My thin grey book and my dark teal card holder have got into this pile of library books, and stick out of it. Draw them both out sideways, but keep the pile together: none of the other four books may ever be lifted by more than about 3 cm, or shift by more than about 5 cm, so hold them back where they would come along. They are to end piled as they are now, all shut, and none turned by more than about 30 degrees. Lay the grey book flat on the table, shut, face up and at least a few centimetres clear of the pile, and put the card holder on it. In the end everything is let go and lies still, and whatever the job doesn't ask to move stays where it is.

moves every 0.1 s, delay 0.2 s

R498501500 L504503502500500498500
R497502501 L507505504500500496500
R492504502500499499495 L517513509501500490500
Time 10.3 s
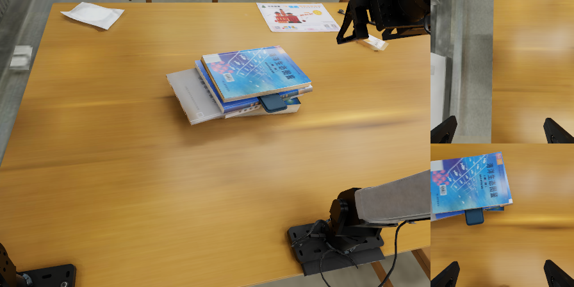C554 R577564364493588547598496521094 L404565330491588547598501517094

R488507503500499499495 L526518513502501485500
R484508504500499499493 L534522517503501481493
R484509505 L537520520505501479493
R489505504500502499500 L529511516505500483495
R489506505500502498495 L530510517506499483495
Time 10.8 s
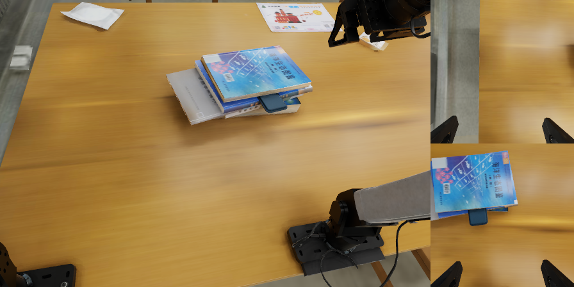C554 R571567365492588546597496525086 L412574334505589545598486516088

R487507506500502498495 L532511518506499481500
R489507505 L527509514505500485500
R488510505500501498495 L528509515505500483500
R487510506500502498495 L531509518506500482500
R481512507500501498492 L537515520505500479493
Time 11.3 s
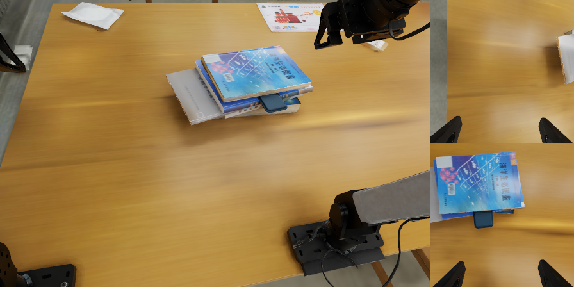C554 R565569366493589546596494526079 L423582340523584548593466515084

R479512508500501498494 L539516521505500478493
R479514510500501498491 L538513523506500477493
R478514510500501497494 L537513524507500477500
R477515510500501497491 L537513524507500477495
R475515510500501497494 L538513525506501476500
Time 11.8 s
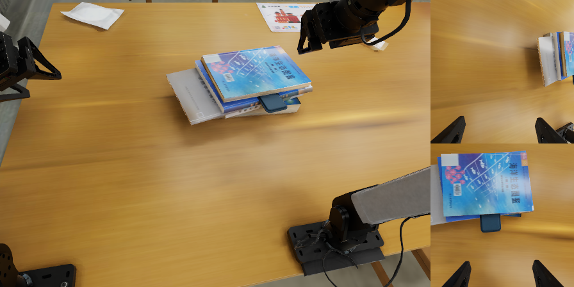C554 R557574368494589544595492529067 L435591345541576550583446514075

R475516511500502497490 L538513526506501476495
R473516511501502497492 L538512527506501476500
R472518512501501496488 L538512526506501476494
R470518512501501496492 L538510527507501476500
R470519512501501496489 L538509527508501476495
